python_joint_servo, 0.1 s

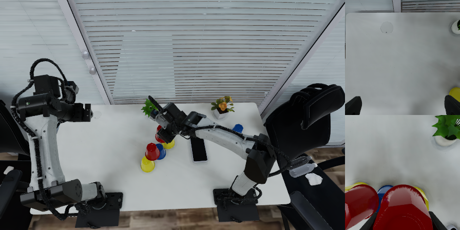R joints 51 94 79 -42 -2 -2, 262 20 167, 31 44 -84, 81 -59 0, 56. L joints 13 77 99 -85 7 12, 273 353 309, 48 -1 -88, -1 -100 1, 94. Camera -151 8 926, 56 -4 -83, -4 -100 2
right.servo_j([0.891, 1.639, 1.376, -0.738, -0.029, -0.042])
right.gripper.move(0.056)
left.servo_j([0.233, 1.336, 1.731, -1.477, 0.126, 0.206])
left.gripper.move(0.094)

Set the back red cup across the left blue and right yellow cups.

right.servo_j([0.912, 1.586, 1.301, -0.695, -0.006, -0.003])
right.gripper.move(0.054)
